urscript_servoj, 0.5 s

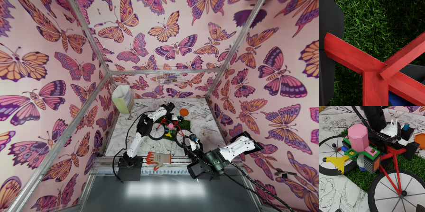R joints 113 60 61 -90 61 87, 85 -127 262, 81 33 -49, 39 -92 3, 69. L joints -41 138 119 -59 23 64, 348 -76 56, -11 -42 -90, -96 27 -1, 18. Camera -116 49 883, 64 1 -77, 0 -100 -2
servoj([1.9679, 1.0544, 1.0717, -1.5755, 1.0580, 1.5199]) # right
rq_move(65) # right
servoj([-0.7096, 2.4094, 2.0712, -1.0379, 0.4020, 1.1102]) # left
rq_move(206) # left

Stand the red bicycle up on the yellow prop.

servoj([1.9700, 1.0367, 1.0704, -1.5487, 1.1052, 1.5088]) # right
rq_move(63) # right
servoj([-0.7042, 2.4079, 2.0682, -1.0399, 0.4056, 1.1086]) # left
rq_move(255) # left
